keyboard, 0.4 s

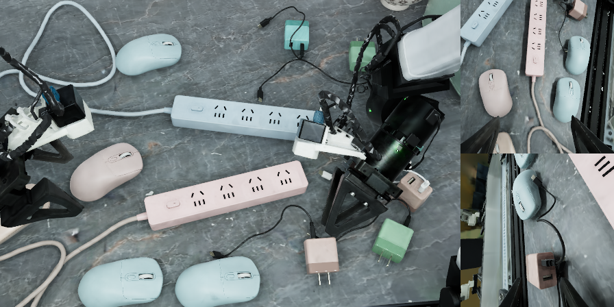R 134 678 287, -60 51 -62, 5 79 61, 38. L -196 579 296, 61 79 7, 30 -15 -94, 80. Camera 724, 0 87 50, 100 0 0

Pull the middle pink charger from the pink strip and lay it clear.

R> d14 r29 w20 i8 e7 l2 z40 L> a1 f4 s2 k1
